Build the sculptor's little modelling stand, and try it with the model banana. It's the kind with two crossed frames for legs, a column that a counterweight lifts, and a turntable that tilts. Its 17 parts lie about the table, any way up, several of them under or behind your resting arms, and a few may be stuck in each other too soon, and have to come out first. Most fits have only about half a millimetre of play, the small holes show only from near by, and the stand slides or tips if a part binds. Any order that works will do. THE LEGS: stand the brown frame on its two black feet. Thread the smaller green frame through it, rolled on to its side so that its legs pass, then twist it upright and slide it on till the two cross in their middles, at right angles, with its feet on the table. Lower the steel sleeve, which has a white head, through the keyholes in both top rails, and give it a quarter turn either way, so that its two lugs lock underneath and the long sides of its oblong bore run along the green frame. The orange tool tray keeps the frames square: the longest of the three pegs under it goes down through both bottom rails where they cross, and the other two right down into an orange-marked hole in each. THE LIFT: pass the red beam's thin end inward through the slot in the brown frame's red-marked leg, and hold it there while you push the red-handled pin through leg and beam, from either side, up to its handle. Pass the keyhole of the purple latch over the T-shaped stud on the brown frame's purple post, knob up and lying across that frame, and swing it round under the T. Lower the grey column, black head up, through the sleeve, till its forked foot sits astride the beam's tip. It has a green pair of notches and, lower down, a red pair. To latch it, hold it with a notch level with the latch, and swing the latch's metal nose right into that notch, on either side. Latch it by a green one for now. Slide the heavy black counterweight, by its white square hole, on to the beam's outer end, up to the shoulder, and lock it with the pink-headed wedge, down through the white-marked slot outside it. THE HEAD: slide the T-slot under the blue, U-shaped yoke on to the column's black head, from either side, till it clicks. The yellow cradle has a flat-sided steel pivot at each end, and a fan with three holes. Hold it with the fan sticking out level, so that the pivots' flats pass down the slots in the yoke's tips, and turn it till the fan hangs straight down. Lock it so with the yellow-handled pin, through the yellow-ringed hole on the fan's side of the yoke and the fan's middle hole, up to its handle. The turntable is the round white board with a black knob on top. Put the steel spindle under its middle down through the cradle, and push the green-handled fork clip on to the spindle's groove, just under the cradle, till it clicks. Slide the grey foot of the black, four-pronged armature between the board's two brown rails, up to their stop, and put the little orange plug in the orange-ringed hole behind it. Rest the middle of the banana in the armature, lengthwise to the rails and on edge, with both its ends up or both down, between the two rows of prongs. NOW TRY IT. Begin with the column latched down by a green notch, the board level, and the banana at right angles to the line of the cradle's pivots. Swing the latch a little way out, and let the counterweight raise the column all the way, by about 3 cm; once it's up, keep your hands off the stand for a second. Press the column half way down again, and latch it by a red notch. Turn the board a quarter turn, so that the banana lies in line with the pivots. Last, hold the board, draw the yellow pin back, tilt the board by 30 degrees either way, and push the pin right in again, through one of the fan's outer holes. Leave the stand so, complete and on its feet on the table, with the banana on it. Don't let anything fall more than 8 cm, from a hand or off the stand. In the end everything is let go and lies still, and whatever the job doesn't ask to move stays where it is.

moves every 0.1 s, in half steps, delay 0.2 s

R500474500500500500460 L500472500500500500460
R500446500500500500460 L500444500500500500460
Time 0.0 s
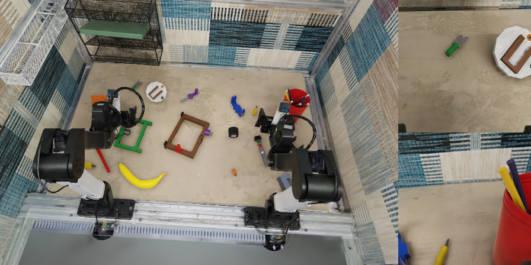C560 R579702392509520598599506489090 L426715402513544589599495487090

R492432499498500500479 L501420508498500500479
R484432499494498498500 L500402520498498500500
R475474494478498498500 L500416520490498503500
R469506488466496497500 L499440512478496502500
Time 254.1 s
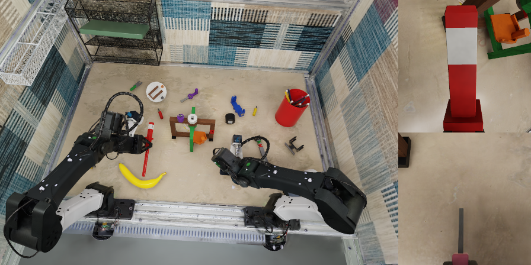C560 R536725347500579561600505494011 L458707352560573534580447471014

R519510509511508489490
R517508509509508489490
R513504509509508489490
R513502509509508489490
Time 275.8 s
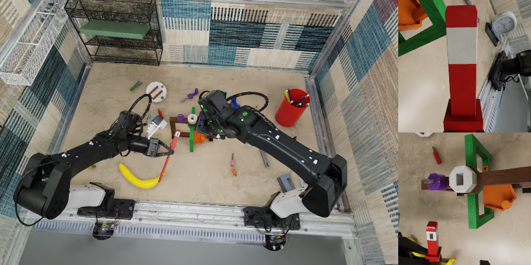C560 R506680360463581546589546491028 L481706345591542497536419454014

R587526489502500472500
R585522489502498472500
R589526489502498470500
R605530486501500468500
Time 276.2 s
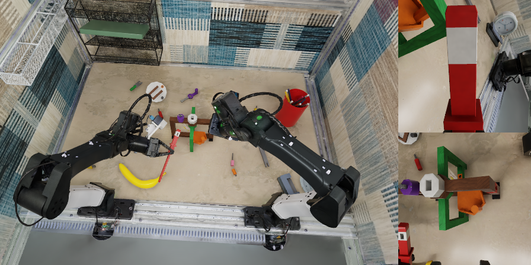C560 R518680359471581550592538492028 L480706345591542497536419454014

R583528487500500472500
R583526487502498472500
R585528487502498470500
R603528486501498468500
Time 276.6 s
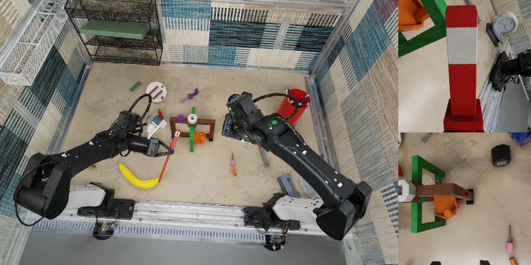C560 R530680358478581554595531493028 L480706345591542497536419454014

R579522486500498472500
R579522486500496472500
R583528485498496470500
R599530484497498468500
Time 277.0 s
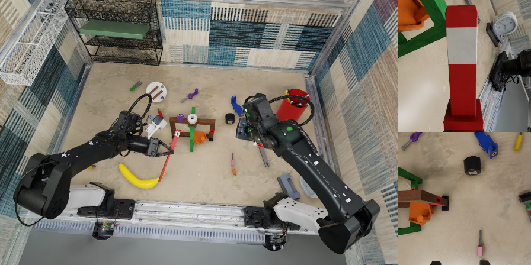C560 R543679358486580559597523493028 L480706345591542497536419454014

R571526484496496474500
R565524485496492474500
R571526486496492474500
R573528486496496476500
